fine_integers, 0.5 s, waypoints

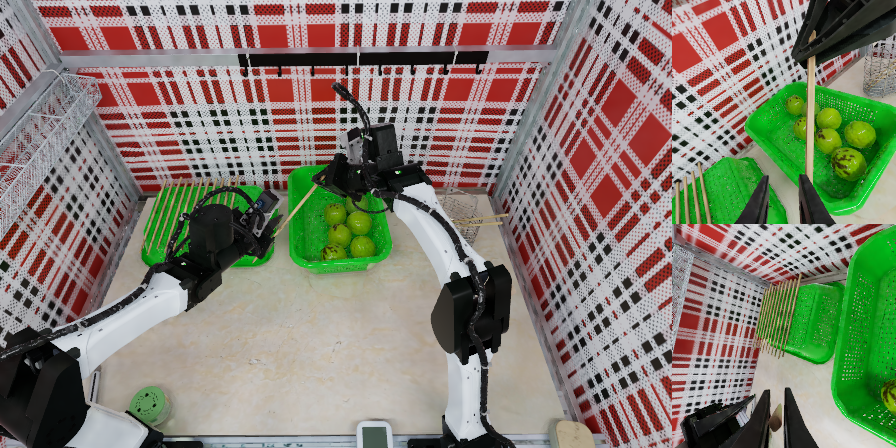R 488 -31 316, 45 77 -45, 21 -59 -78, 8. L 420 67 277, 83 -49 -27, -56 -75 -35, 20. Camera -125 -70 903, 64 0 -77, -1 -100 -1
48819,-3061,31559,-21035,337,-6342,829,41997,6728,27682,21855,-10607,18312,2013

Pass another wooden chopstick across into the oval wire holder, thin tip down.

48761,-21999,39260,-23339,-1071,-11413,0,50775,15873,21685,28033,-3831,12988,2018
